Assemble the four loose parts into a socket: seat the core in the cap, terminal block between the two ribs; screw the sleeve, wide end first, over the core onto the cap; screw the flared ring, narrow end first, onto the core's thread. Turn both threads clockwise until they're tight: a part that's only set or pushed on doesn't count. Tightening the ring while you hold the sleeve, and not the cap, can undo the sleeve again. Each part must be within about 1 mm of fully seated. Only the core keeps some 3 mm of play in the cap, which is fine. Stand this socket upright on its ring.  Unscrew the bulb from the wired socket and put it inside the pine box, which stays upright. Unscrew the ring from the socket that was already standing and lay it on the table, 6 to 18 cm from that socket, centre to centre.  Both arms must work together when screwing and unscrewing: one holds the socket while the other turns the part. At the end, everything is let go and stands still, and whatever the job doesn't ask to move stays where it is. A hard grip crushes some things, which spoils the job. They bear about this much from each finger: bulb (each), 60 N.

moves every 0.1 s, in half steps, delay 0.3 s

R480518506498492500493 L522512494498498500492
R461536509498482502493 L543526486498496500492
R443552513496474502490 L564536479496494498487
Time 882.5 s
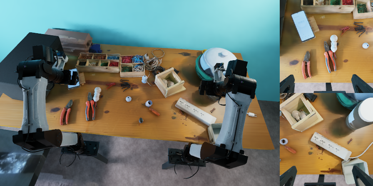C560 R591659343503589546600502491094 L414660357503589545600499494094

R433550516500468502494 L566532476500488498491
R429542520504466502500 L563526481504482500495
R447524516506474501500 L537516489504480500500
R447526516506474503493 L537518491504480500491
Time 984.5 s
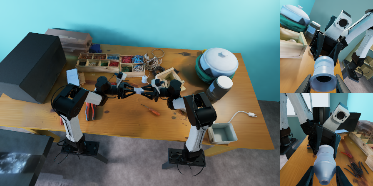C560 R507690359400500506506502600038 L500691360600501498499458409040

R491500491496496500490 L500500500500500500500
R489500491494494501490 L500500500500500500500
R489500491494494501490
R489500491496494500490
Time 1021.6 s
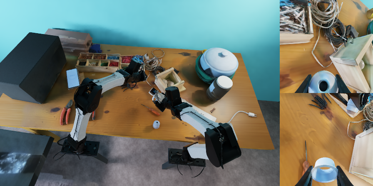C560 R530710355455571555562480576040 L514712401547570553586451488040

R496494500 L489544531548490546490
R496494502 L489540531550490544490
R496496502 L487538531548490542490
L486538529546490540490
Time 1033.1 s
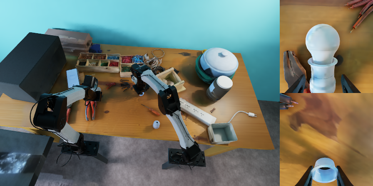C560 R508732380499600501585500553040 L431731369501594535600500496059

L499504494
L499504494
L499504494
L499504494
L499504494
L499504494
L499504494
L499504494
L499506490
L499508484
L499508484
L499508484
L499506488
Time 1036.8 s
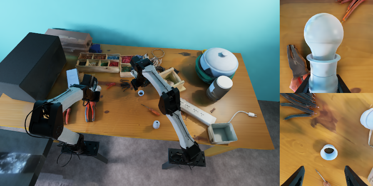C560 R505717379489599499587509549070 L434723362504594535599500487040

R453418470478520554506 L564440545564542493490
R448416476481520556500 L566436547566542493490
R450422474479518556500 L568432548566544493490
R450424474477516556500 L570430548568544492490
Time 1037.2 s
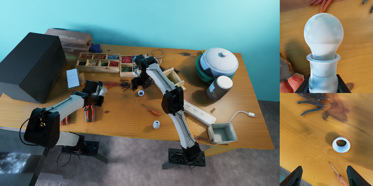C560 R501710375469595490588532536077 L442723360513588545595502468040

R448418478477514558500 L570426546567544490490
R448414478477512560500 L574422542569544490490
R456422482482508552500 L576416542569544488490
R462432483486506543500 L576414542571544486490
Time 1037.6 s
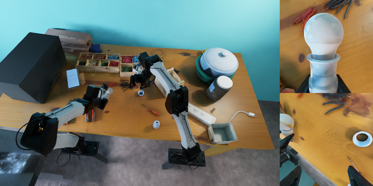C560 R496701371447583483581555521079 L450722360526579556586508449040

R471446492464532525500 L574412540569542486490
R481462494445552509500 L569414536565538487490
R488472497440558499500 L561420533559534487490
R494476499439558495500 L551424530553528488490
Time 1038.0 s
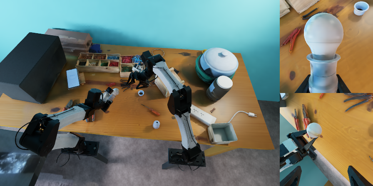C560 R491694369432571479571570508079 L459720360540567562574516435040

R496474498445554495500 L545428528549524490490
R496474498449548494500 L540430525545522490490
R496476498455544496500 L538434523543520488490
R496476498457542496500 L536436521541518489490
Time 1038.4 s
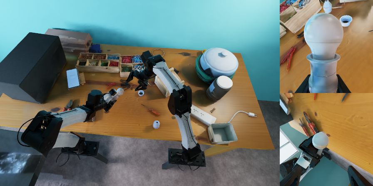C560 R490694369430568478571562467079 L465717362551557564565524428040

R496476500470530499500 L530440520537514489490
R498476500447550492500 L528438520535514489490
R496476500425572486500 L526438518535512489490
R496478500437562489500 L524442518531510489490
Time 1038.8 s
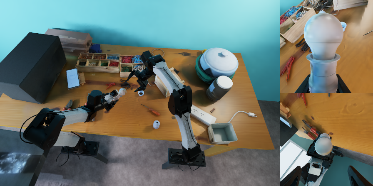C560 R490694369430568478565548440079 L468716362556552564559529425040

R498478500459540495500 L517446517529506492490
R498478500480520502500 L515446517527504492490
R498478498492510505500 L513448517525504492490
R498478498497504506500 L511448517525504490490
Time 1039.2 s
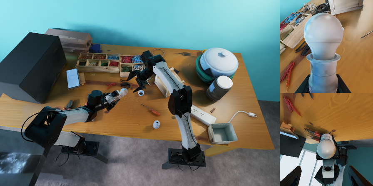C560 R490693369430568478547522414079 L470715362559549564557531424040

R498478498501502508500 L512448519525502490490
R498482500502500506500 L509452517523502490490
R498486500 L509458513519502492490
R498494500 L507466511516500495490
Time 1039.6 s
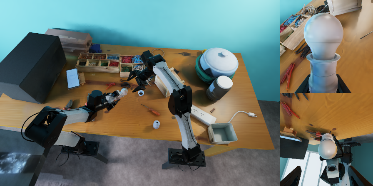C560 R490693369429567478543517412079 L471714362560547564556533424040

L505474508512500495490
L502482506508500495490
L500488504
L500494502
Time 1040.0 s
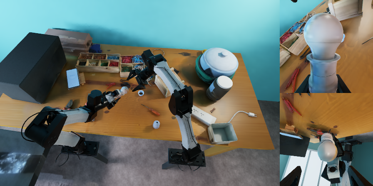C560 R490690369428566479543519412079 L472710364562541567556536426040

L500498500
hold
hold
hold
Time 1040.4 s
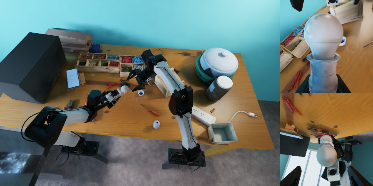C560 R490690369427566479543519412079 L472709365562539568556538427040

R487512493
R475522488
R477522490
R471516488
R469510491
R473512490
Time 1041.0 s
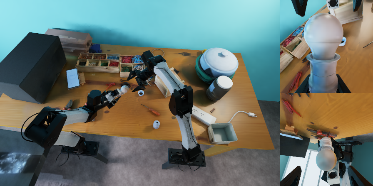C560 R489694368428566479543518411079 L472708364563539568556538426040

R479508494
R484506495
R486506495
R483508491
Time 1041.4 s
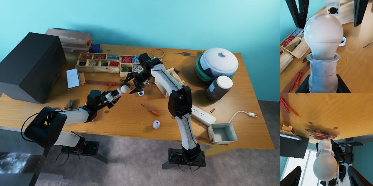C560 R485696367427565479543519412079 L472708364563539568556538426040

R485508491
R485508491502502498500
R487508493
R490506495
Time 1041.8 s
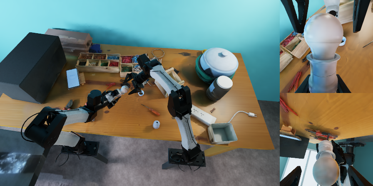C560 R483697366427565479543519412079 L472709364562539567556537426040

R492502499
R494500499
R496500498
R496502498502502496495
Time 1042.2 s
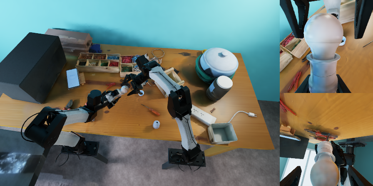C560 R482697366426564479542520412079 L472709364562539567556537426040

R496502496502502496495
R498500496502502498492
R500500498502502498492
R500500500500500500492
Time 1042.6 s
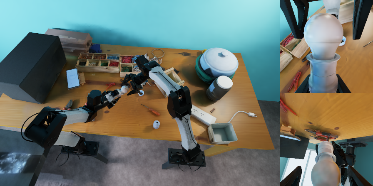C560 R482698366427565480542520411075 L472709364562539567556537426040

R500502502500500500492
R500502502500500500492
R500502502500500500492
R500502502500500500492
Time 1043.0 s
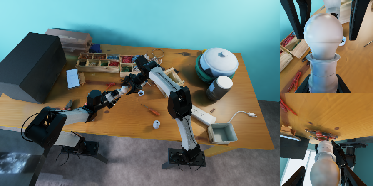C560 R481697365427566481542520411063 L472709364562539567556537426040

R500502502500500500492
R500502502500500500492
R500502502500500500492
R500502500500500500492
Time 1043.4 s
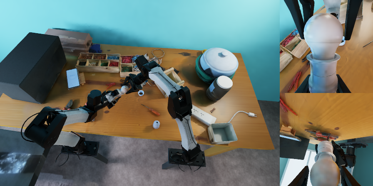C560 R481697365427566481542520411051 L472709364562539567556537426040

R500502502500500500492
R500502502500500500495
R500502502500500500495
R500502502500500500506
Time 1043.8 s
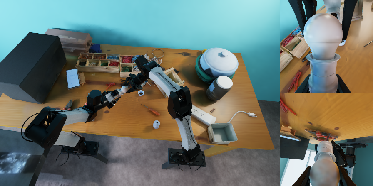C560 R482697365427566481542520411045 L472709364562539567556537426040

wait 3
R500502502533470509500
R500502502568440518500
R500502502595416526500
R500502500611402529500
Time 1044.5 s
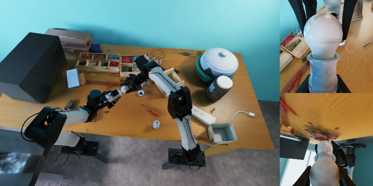C560 R482697365427566481543522413045 L472709364562539567556537426040

R500502500617396530500
R500502500621392532500
R500502500619394532500
R502500500619396530500
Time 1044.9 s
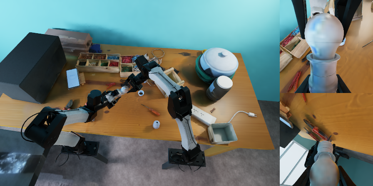C560 R481697365427565481566561456045 L472709364563540567556537426040

R502502500617398530500
R504502500617398528500
R506500499615398529500
R506500499615398529500 L502494500
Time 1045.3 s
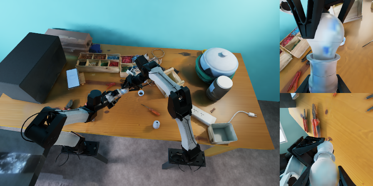C560 R481697365427565480559575529045 L472709364562540567556537426040

R510496501584426521500 L502492502
R514492503553452514500 L502492502
R512492501527476506500 L502492502
R510494499514486503500 L504494500
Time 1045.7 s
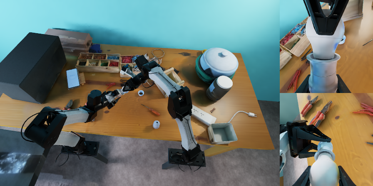C560 R481697365427565480523551583045 L472710364562541567556537426040

R508498497506492501500
R508500497
R508500497
R508500497
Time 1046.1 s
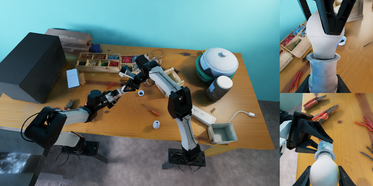C560 R482696365427565480513541590045 L472709364562540568556537426040

R508500497
R506500499
R506500499
R504500500
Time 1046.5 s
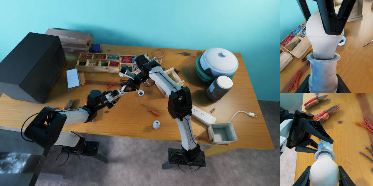C560 R482696365427565480511540591045 L472709364563540567556537426040

hold
L496502500
L496502500
hold
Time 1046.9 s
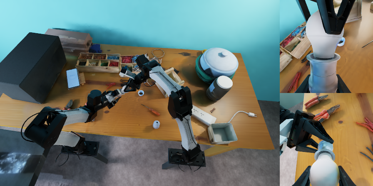C560 R482696365427565479511541591045 L473709364563539567556537426040

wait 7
R512492503
R525482506
R543470512498506498500 L488506501492492501490
R558464517498510496500 L480508502486486501490
R560470521498524494500 L464518503474476502490
R564476527497536490500 L450520506466468503490
R556474523496544494500 L444532505456462504490
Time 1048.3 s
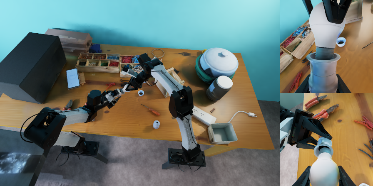C560 R487693367427565479514544589045 L472708364562539568557537427040

R542470527498548496500 L442540503450460504490
R539476533498550498500 L440548499446460505490
R537478537498550496500 L437552495444458505490
R537480539498552496500 L435552493444458505490
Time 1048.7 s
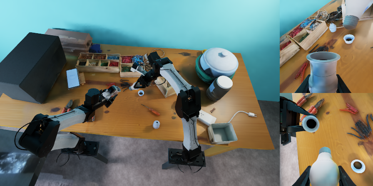C560 R501693370430570492536546581045 L464706366550546573570529434040

R542480543500554496500 L437548489444458505490
R546480540500554496500 L437546489446458505490
R544476541500554496500 L437544487446458505490
R544476543500554498500 L436550483444458505490
